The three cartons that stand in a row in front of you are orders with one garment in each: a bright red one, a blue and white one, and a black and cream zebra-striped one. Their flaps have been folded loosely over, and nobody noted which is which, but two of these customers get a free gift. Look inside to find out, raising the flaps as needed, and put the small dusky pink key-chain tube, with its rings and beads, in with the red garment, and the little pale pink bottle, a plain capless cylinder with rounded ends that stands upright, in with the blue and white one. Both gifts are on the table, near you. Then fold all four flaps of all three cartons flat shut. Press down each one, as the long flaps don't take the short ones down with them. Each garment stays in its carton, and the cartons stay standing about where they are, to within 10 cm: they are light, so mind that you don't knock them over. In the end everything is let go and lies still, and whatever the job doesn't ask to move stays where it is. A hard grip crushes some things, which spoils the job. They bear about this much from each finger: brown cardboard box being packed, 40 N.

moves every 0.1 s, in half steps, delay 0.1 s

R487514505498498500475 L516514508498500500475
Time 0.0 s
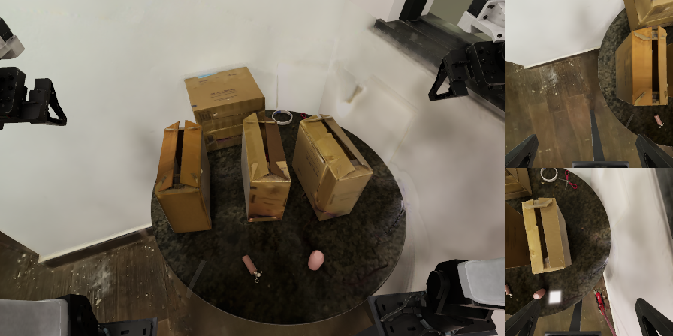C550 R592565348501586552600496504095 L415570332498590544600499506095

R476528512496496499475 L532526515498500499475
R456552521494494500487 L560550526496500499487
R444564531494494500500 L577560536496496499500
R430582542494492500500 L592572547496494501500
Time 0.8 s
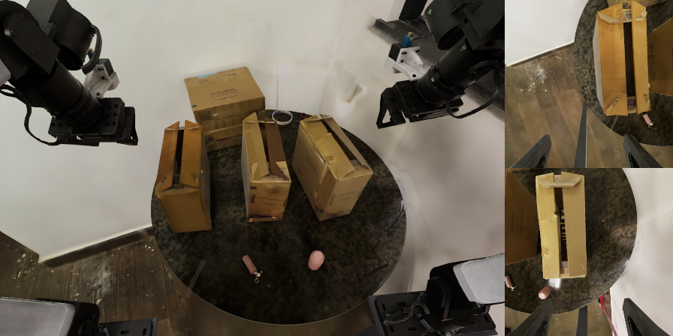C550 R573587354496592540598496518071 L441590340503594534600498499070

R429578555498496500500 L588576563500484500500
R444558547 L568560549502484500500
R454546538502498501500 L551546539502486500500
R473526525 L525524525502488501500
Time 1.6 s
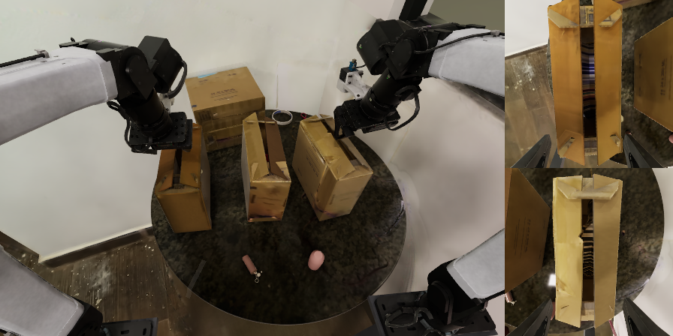C550 R559602364494593538597497523071 L459606351502595532600496505070

R500506500
R500506500
R500504500
hold
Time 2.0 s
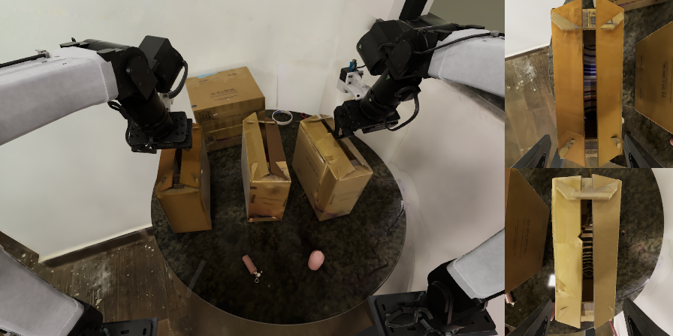C550 R559602364494592538597497523071 L459606351501594533600497506070

hold
hold
hold
hold
R493502514500500500460 L494506501497500505500
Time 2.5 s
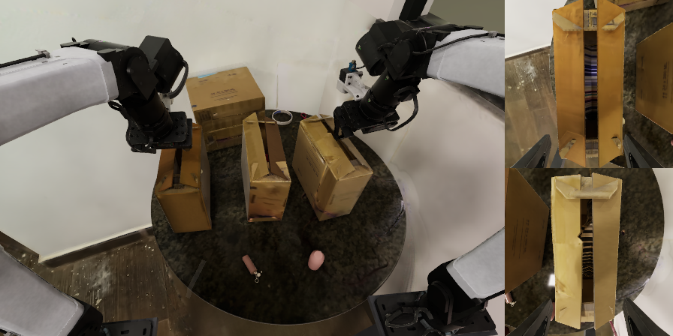C550 R559602364494593537597497523071 L459605351500594533600498506070

R486504528500502500460 L487510507499500511500
R474504554502502501460 L477516516497500519500
R466494577507502502468 L468522522496500526500
R456490597509502504478 L467522527497500528500
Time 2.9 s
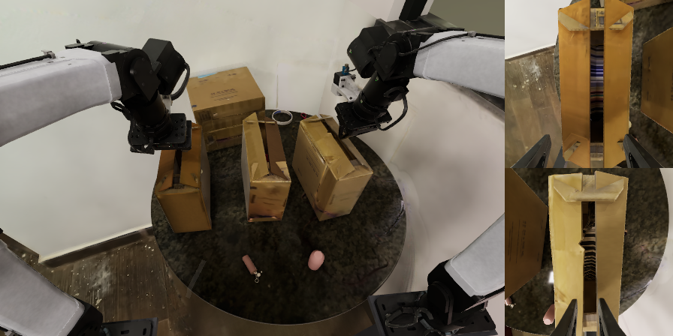C550 R557606367495594534597496522012 L457607352495595532600503507070

R451492609511502503500 L466516527499500529500
R452496605509502504500 L472508521501502522500
R457496593509502502500 L478502518500502518500
R469492574507504502500 L487498514500502510500
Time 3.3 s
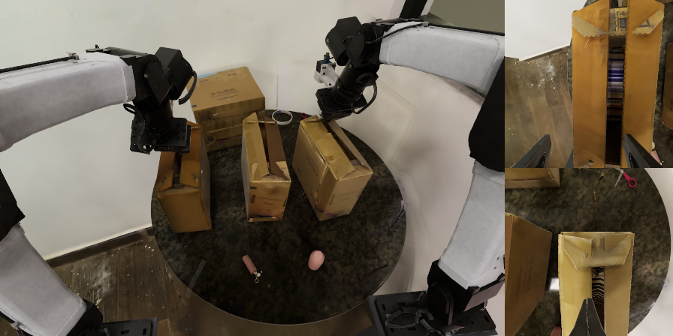C550 R549608384495593537598497522000 L452611355484594530599515508070

R477490557504504501500 L490498511502502508500
R489490530 L494498508
R496492509 L495498505
R501492498 L497498505
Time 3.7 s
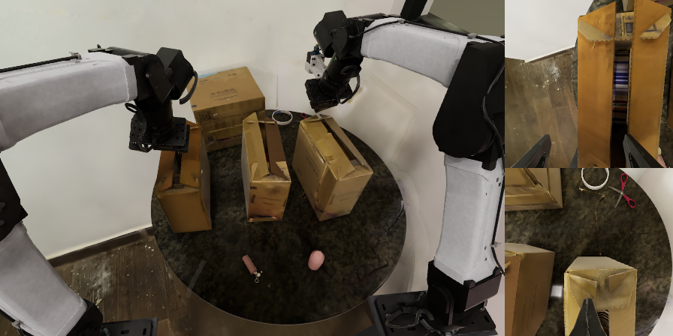C550 R545608393494591540598497520000 L451611356481593531598518508070

R501492498 L497500505
R502490500 L497500505
R502490500 L499500504
R500492500 L499500504
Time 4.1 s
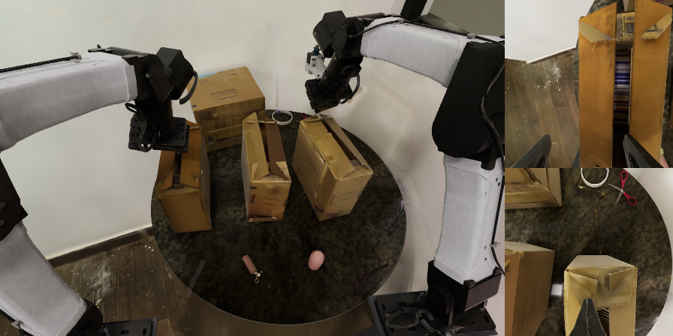C550 R545608393495592540598497520000 L451611356480593531598519507070

L501500504
L501498504
L501498504
hold
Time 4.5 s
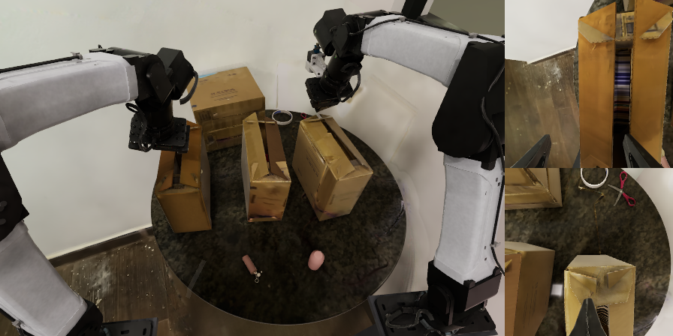C550 R545607393495592540598497520000 L451611356480593531598519506070

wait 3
L498506500
R500502502 L496514501
R500510502 L496526499
R500520502 L493540496
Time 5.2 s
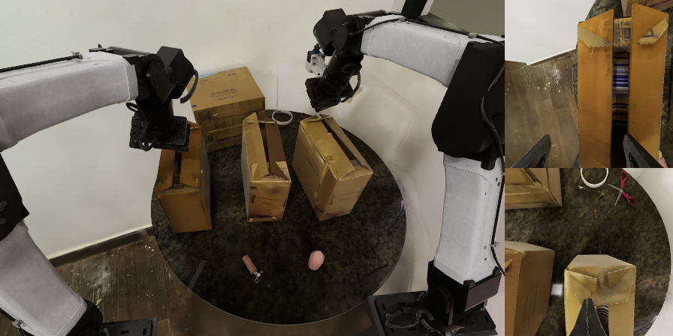C550 R545607393495592539598497520000 L451611357480593532598518507070

R500538500 L489548490
R501554498 L488546493
R504564493 L488532495
R502562493 L490522494
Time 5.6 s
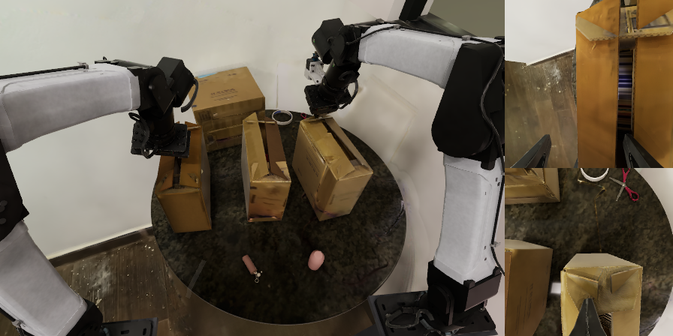C550 R545613392495592538598497520000 L450616357480593532598519507070

R504550491507500502500 L486508495
R505536488507500502500 L480500493
R505532488 L471494491
R505536486 L466488488
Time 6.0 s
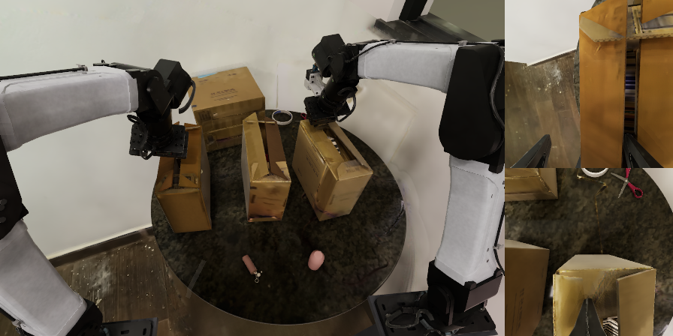C550 R546618391494591541598497520000 L448616357479592532598520507070

R504520491 L468482485
R502506493493498498500 L467478484
R502480493493498498500 L467476482
R500454494493498498500 L468480481
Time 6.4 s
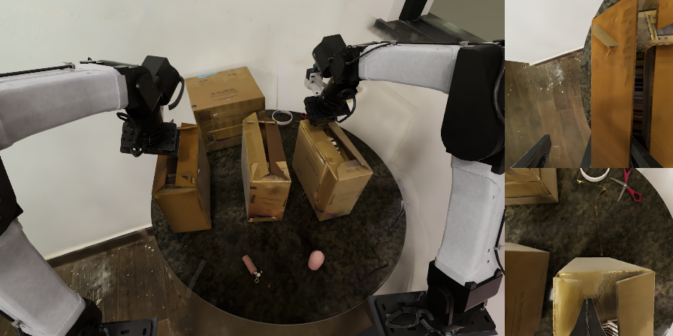C550 R546618392494590542598497520000 L444615358479592532598520507070

R509436471 L470486479
R519430446 L472490478495502495500
R543450401 L476492477495504495500
R561450371 L478494477495504495500
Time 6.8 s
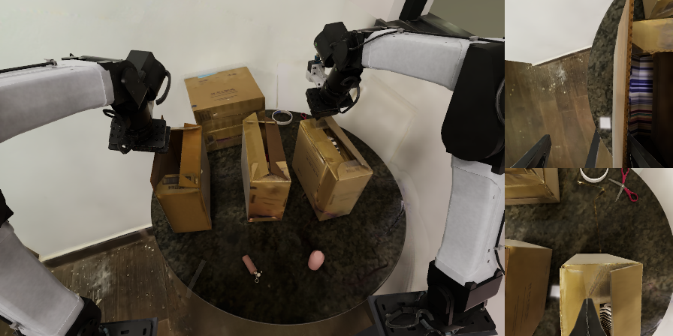C550 R547611389495591540598497520000 L439613358478592532598520508070

R576462359 L480494478497504497500
R582472366 L478494477
R578492390 L486484479499502494500
R566508411505498503500 L496474483498502492500
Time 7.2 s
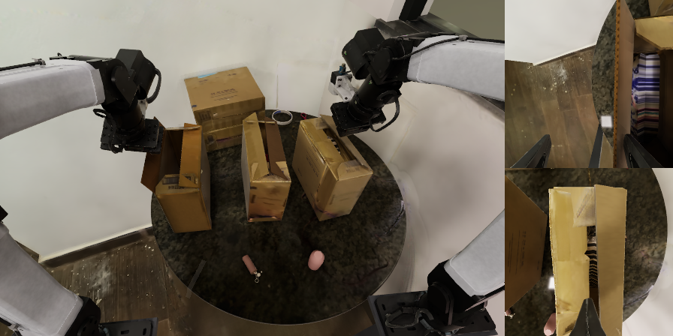C550 R558607366497592538598496519000 L435613357479593531598520507070

R541524442505496505500 L521456484499502480500
R526536463505496505500 L543440489502502467500
R512546481507496504500 L575436494504500451500
R504552491510496506500 L598446490504498441500
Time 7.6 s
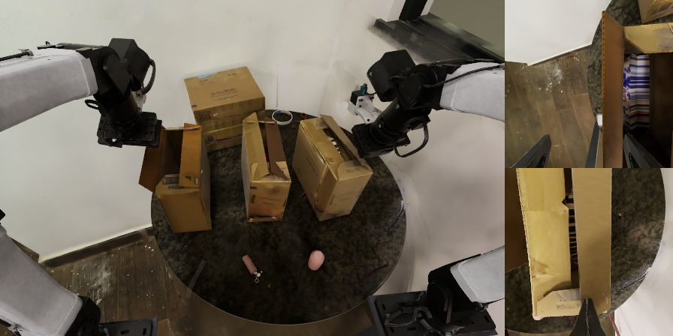C550 R566612355498593536598495519000 L438608358486594532599513505070

R502546493510496506500 L621466488503498437500
R500536494510496508500 L635482487501500438500
R501532489508496506500 L625510489502500442500
R504538483 L606534496505498445500
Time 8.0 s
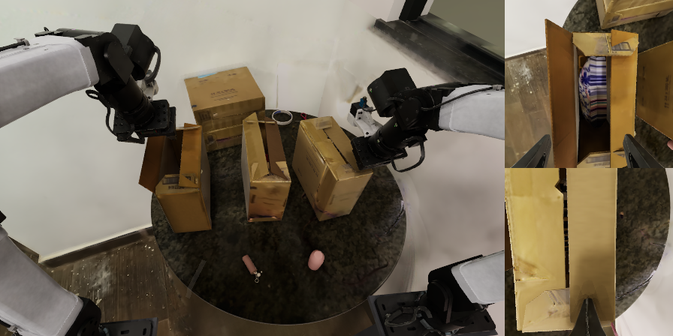C550 R566618354496591541598495519000 L453604358509594533599488506070

R502526485495496503500 L571566497503496456500
R501516487490496502500 L549576500503496464500
R498492490490496500500 L539558507507498471500
R495466495490496500500 L534544512511500477500
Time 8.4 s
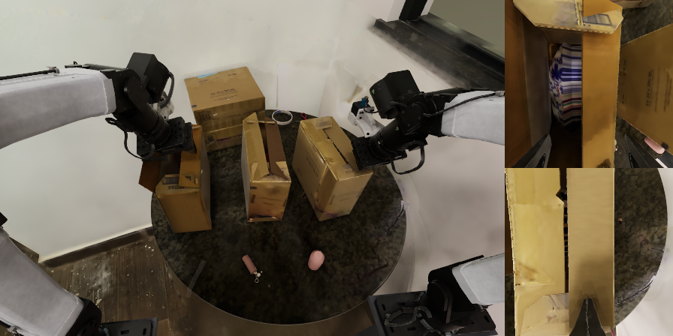C550 R566618355496590544598496519000 L462616356523592532596473508070

R489442499492496502500 L534520512510500483500
R487422505 L537508509505502486500
R485438498495498503500 L542494504503502489500
R483460488492498502500 L548488500500502490500
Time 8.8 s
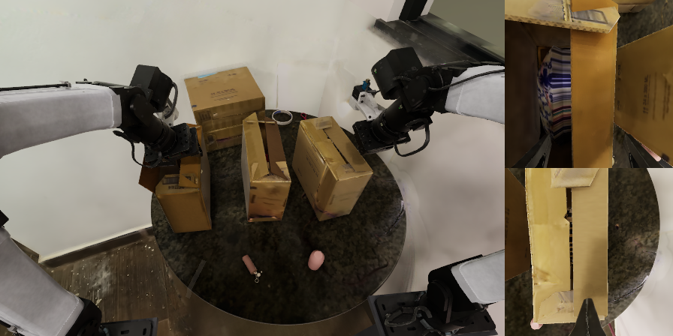C550 R565608359496590544598496519000 L465619358527589536594468507070

R489488480490498500500 L546478501500500492500
R495500481492500500500 L540470502500500492500
R500502485 L534472498499498494500
R500500492 L532474494497498495500
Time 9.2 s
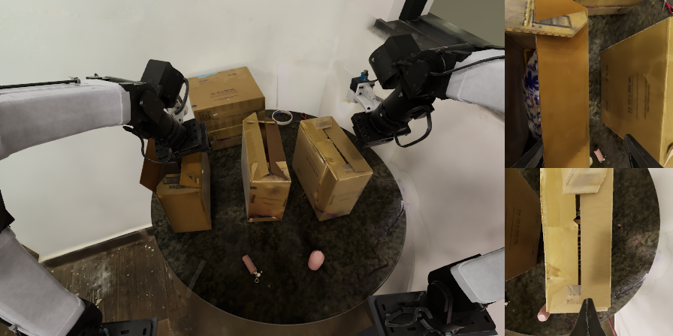C550 R563605358495591541598496520000 L471616359530588537594466506070

R499498494 L535478493495500495500
R499498494 L535480491495500495500
R499498496 L533488490493500498500
R499498496 L531492490493498498500
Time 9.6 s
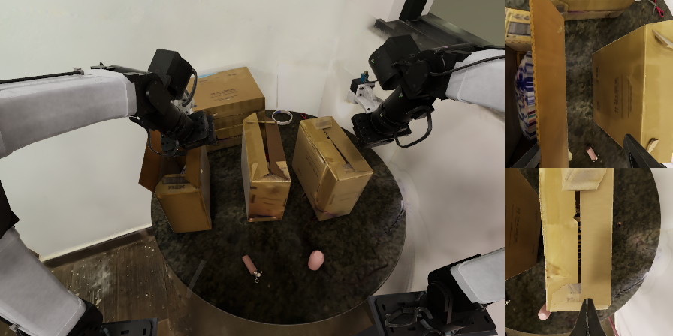C550 R563605357496591540598496520000 L476612360531588537594465505070

R500498498 L531496490494498500500
L529498491
L529498491
L527498493496498501500
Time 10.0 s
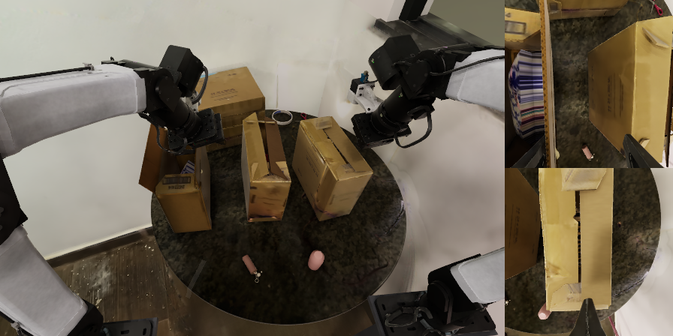C550 R563605357496591540598496520000 L480611360529588537594466506070

L523494494
L519490493
L500476492496500501500
L483464490495498503500
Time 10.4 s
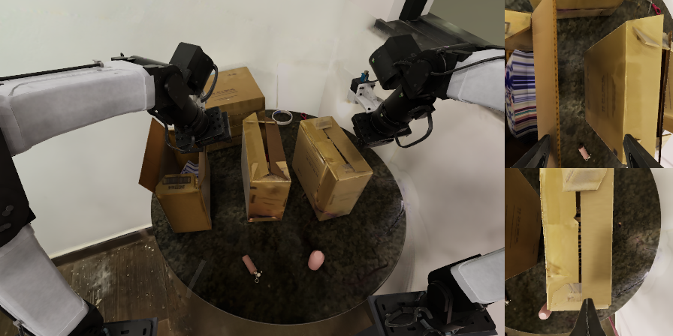C550 R563604357495591541598496520000 L483610360528589537594467506070

L472460488495500505500
L464462486496500507500
L467478484495500505500
L476486485
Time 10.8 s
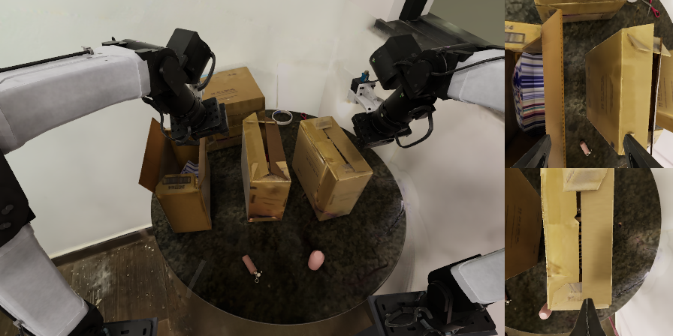C550 R563604357495591540598497520000 L480605360526590536595470507070

L488486486
L493484489
L494482491
L494482493
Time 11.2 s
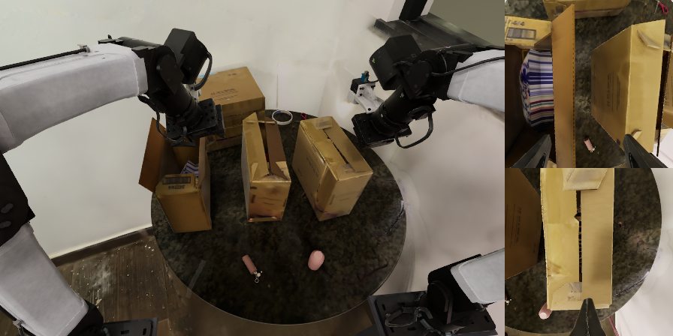C550 R563605357495591540598497520000 L479605359524591534596472507070

L497482495
L499484496
L501490498
hold
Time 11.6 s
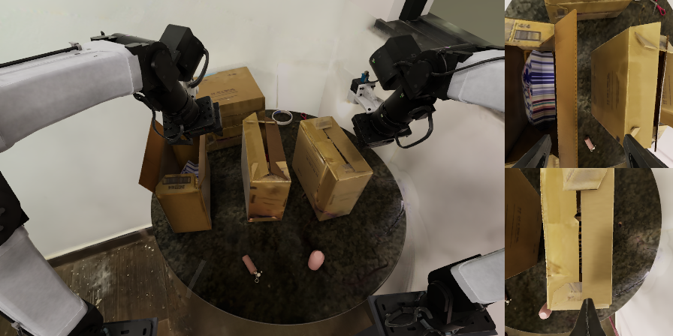C550 R563605357495591540598497520000 L478603359525590535596471507070

hold
hold
R500498500500498500540 L503504481498502500492
R500498500500500500540 L504506460499506502492
R500500500500500500540 L508512424499510504495
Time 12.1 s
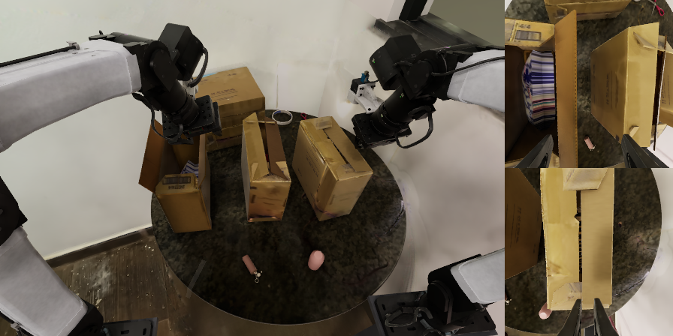C550 R563605357495591540598497520026 L478602358525590535595471507065

R498500500500500500532 L509518395500514508500
R500500500500500500524 L522524373500518510500
R500500500500500500509 L525526370503518512500
R480498501500502500500 L541536383505516513500
